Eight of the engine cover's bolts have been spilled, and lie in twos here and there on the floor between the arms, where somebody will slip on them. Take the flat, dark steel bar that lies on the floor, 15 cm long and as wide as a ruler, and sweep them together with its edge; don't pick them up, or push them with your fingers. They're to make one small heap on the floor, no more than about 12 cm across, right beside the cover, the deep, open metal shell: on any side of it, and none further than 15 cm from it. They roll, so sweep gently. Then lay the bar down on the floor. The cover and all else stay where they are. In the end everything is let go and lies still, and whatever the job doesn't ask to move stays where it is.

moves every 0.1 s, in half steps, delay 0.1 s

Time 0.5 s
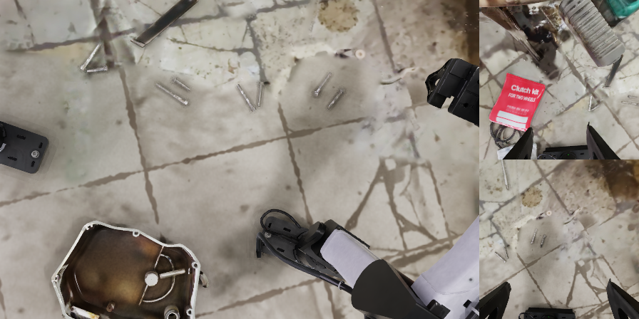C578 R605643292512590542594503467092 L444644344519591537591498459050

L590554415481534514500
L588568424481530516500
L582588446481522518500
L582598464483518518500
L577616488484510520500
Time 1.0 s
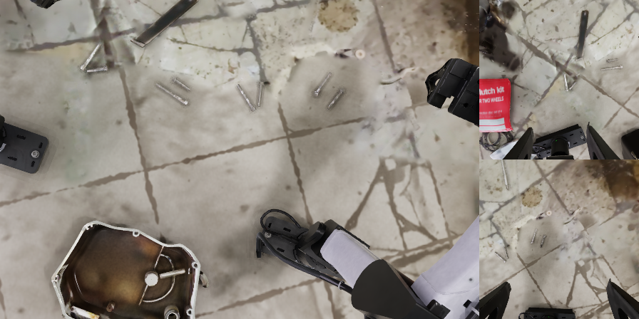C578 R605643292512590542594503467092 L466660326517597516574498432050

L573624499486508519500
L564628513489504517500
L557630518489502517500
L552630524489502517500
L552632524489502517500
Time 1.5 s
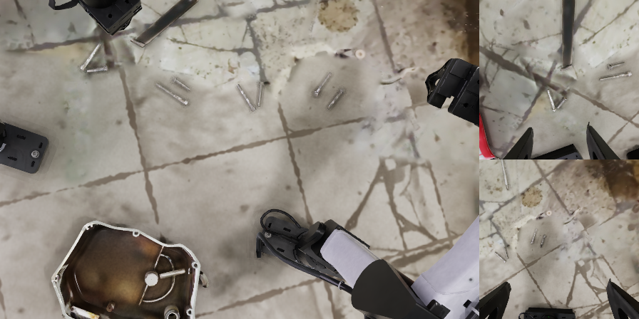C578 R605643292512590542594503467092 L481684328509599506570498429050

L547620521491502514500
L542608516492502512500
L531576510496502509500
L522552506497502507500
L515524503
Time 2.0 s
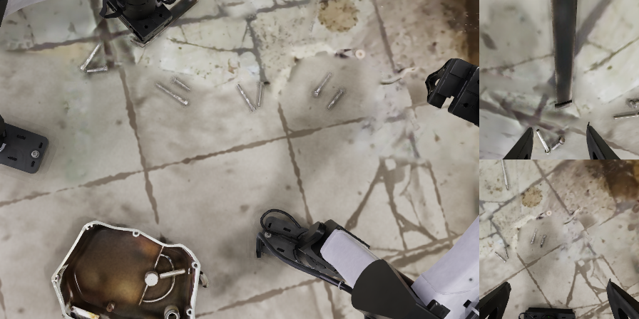C578 R605643292512590542594503467092 L489707332501600499569499427050

L513510505
L511502506
L511500504
L511500504
L511502504
L509500504
L505500505
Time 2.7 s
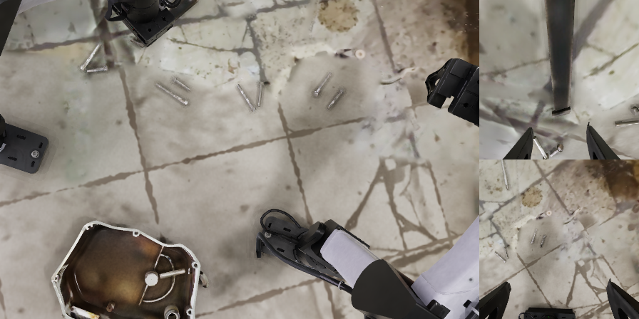C578 R605643292512590542594503467092 L490709332500600499568499427050

L504496507
L503496505
L503498503
hold
hold
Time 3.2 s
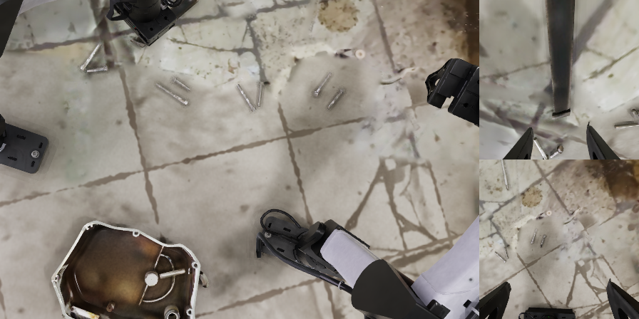C578 R605643292512590542594503467092 L491709333500600500569500427050

hold
L500506500
L500512498
L499528496498496500500
L496542489497494503500
L488552484495494505500
L483554479493494508500
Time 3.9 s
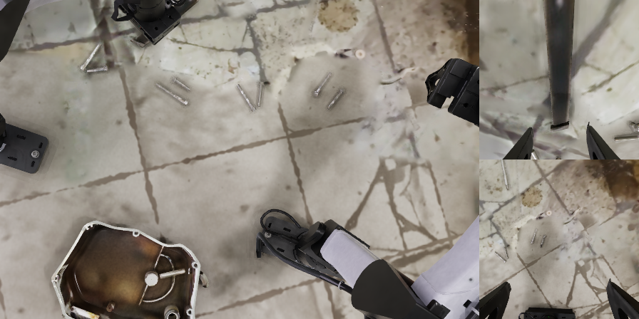C578 R605643292512590542594503467092 L493712334503600502570499428050

L482544481495496507500
L482534483495498505500
L481522486495498505500
L481516486495500505500
L483514485495500505500
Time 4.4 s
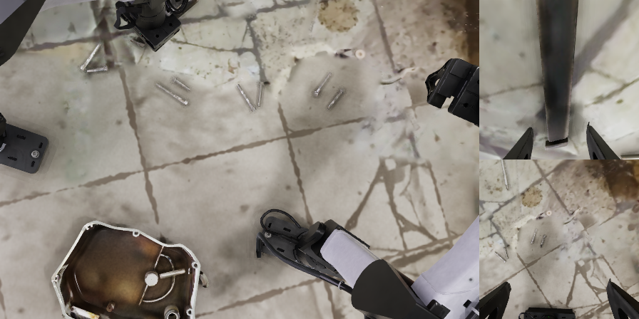C578 R605643292512590542594503467092 L493717333503600502571499429050

L481514486495500505500
L483514487495500505500
L483514487495500505500
L486510491
L491506494
L495504495
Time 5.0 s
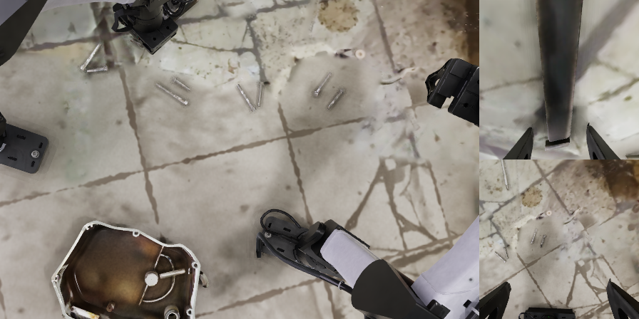C578 R605643292512590542594503467092 L492718332501600500571500429050

hold
hold
hold
hold
L500500500500500500460
L500500500500500500460
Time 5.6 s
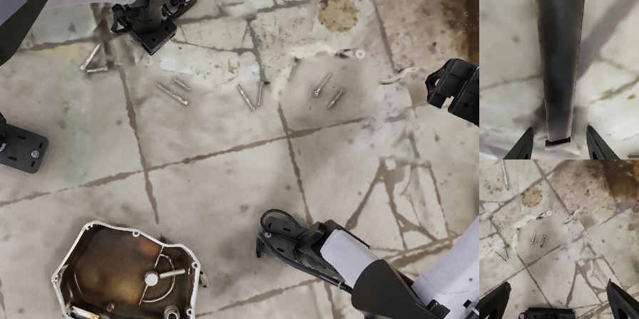C578 R605643292512590542594503467092 L491719332500600500571500429039

L500500500500500500472
L500500500500500500478
L500500500500500500478
L500500500500500500478
L500488500
L500476500
L483452496
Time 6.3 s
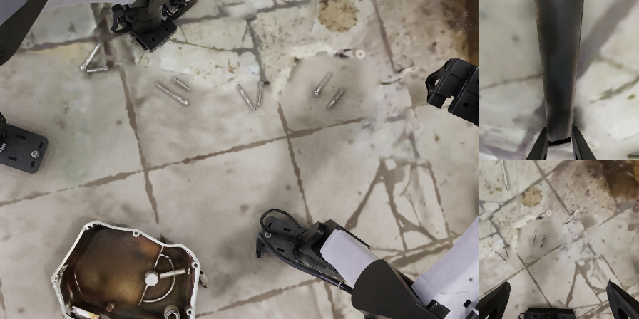C578 R605643292512590542594503467092 L491718332500600500571500429022

L467430491502496498490
L430438480505494495490
L402456474508490490490
L374478468505488493490
L374486468505490495490
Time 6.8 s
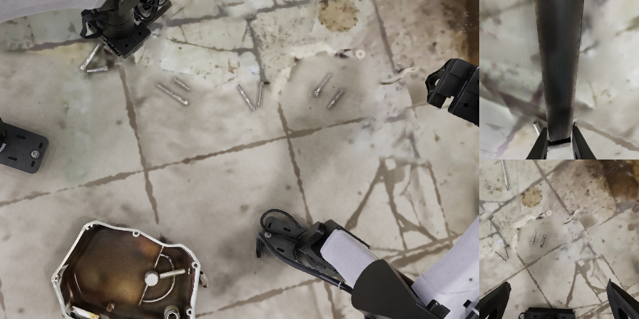C578 R605643292512590542594503467092 L476712325497600497574500433022

L376488467507494494490
L379490469509496492490
L390496472507498494490
L400502474505500497490
L440516486504506499490
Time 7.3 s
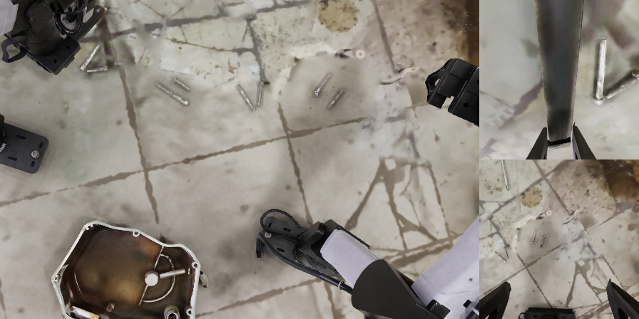C578 R605643292512590542594503467092 L449712316500600498581499441022

L472528496504508499490
L495524505504510499490
L497518507502506500490
L497506507
L497500507
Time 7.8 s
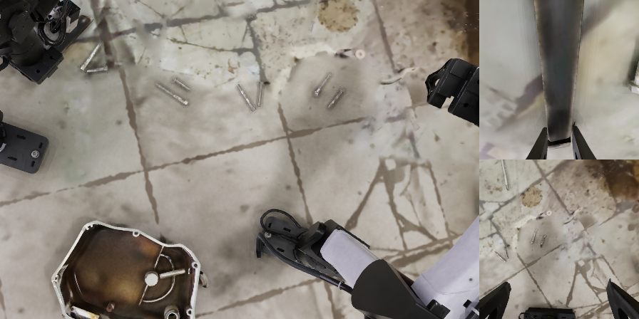C578 R605643292512590542594503467092 L444718314500600498580499440022

L500498508
L500496508
L500496508
L500496508
L500496508
L501496506
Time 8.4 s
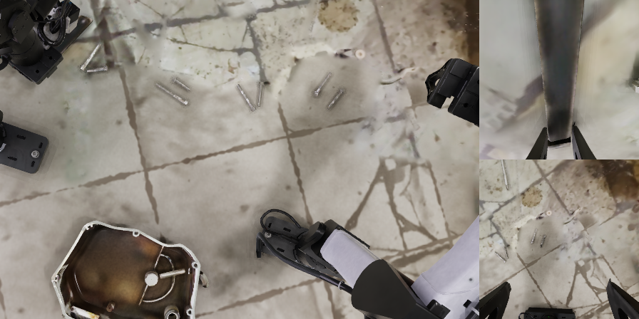C578 R605643292512590542594503467092 L444718314500600498579499439022

L501496506
L501496506
L501496504
L501498504
L501498504
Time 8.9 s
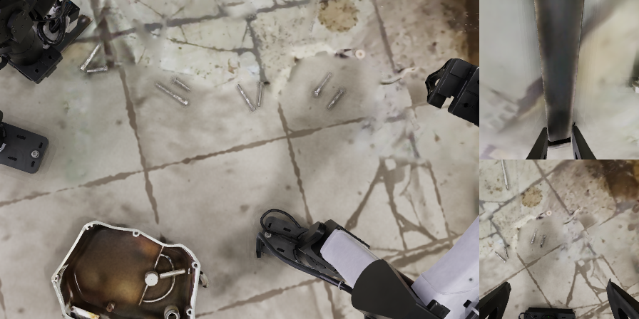C578 R605643292512590542594503467092 L444718314500600499579499439022

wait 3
L500502498495498505490
L502504498490496508490
L516502486490504508490
L528500480491512506490
L534500466493522506490
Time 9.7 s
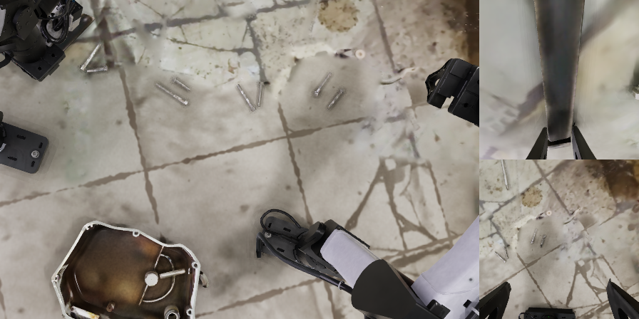C578 R605643292512590542594503467092 L445718315498600497578500437022

L537500461495530505490
L536500460495532505490
L534500460495530505490
L532500458497528505490
L530500457497526505490
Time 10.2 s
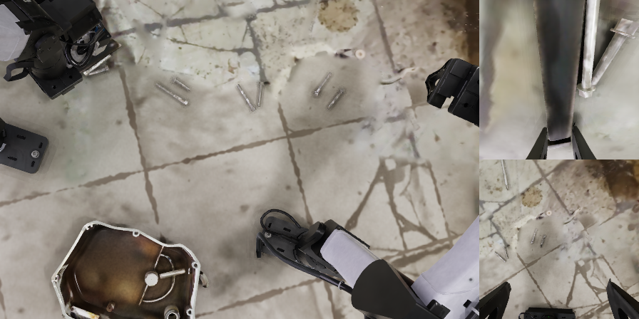C578 R605643292512590542594503467092 L452718308496600497561500420022

L529500455497526505490
L527500453497526505490
L524500452497526505490
L523500452497526505490
L520500449497524505490
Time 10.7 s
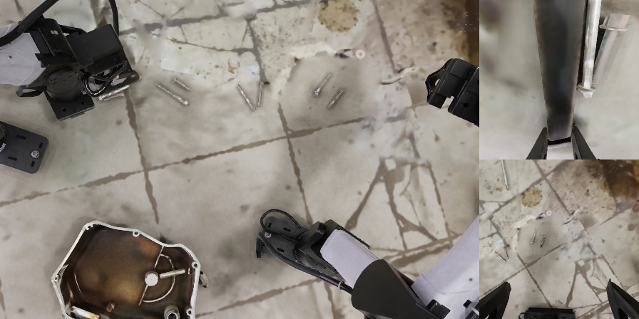C578 R605643292512590542594503467092 L458718299494600498541500409022

L517500447497524505490
L515498446497524505490
L513498444497522505490
L512498442497522505490
L512498440497520505490
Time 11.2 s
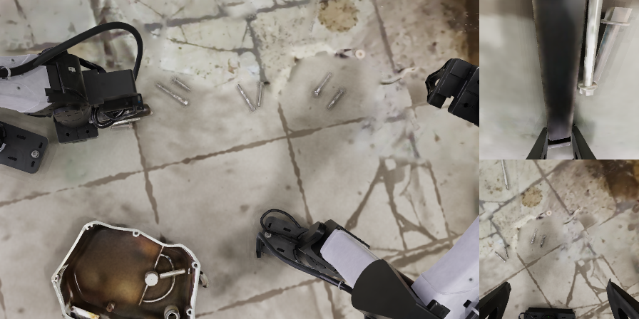C578 R605643292512590542594503467092 L462718289493600499520501402022

L509498439497518507490
L507498439497518507490
L504498444495514507490
L501498449495512507490
L499498459495506507490
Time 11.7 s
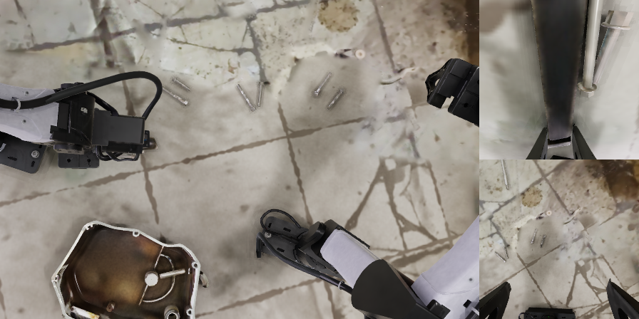C578 R605643292512590542594503467092 L464718279491600501501502400022

L499498465497502507490
L497500476497498507490
L496500482497496505490
L494488493497498503490
L495476497496500501490
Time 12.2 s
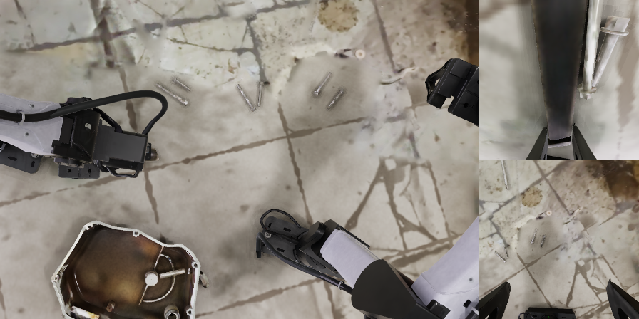C578 R605643292512590542594503467092 L464718276491600502499502400022

L518456508497488495490
L549440518495474487490
L596454520495444487490
L625476518496418493490
L636496516496398501490
